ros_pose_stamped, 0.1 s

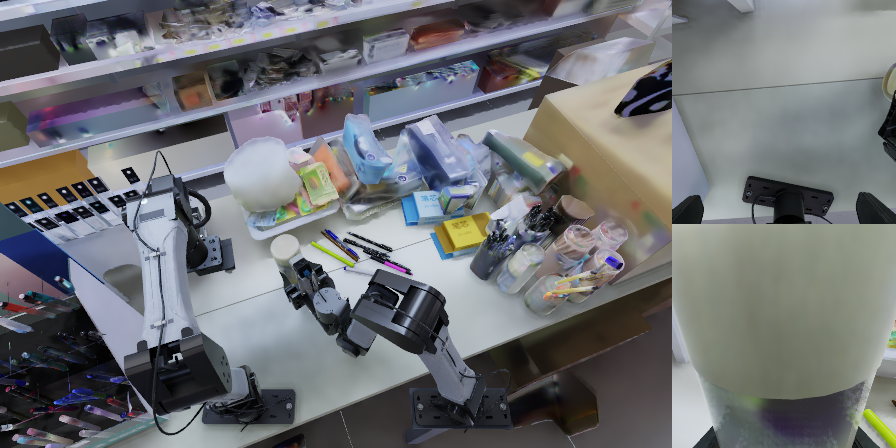R 300 147 89, 80 59 -6, 59 -80 3, 57. L 220 303 215, 5 1 -100, 27 -96 0, 92. Camera -127 13 908, 56 3 -83, 1 -100 -3
right_pose: {position: {x: 0.3002, y: 0.1470, z: 0.0887}, orientation: {x: -0.689, y: -0.236, z: -0.653, w: 0.205}}
right_gripper: {position: 0.0575}
left_pose: {position: {x: 0.2202, y: 0.3028, z: 0.2151}, orientation: {x: -0.990, y: -0.136, z: -0.028, w: 0.004}}
left_gripper: {position: 0.0916}

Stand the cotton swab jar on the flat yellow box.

right_pose: {position: {x: 0.3187, y: 0.0695, z: 0.1132}, orientation: {x: -0.707, y: -0.105, z: -0.693, w: 0.096}}
right_gripper: {position: 0.0365}
left_gripper: {position: 0.0922}
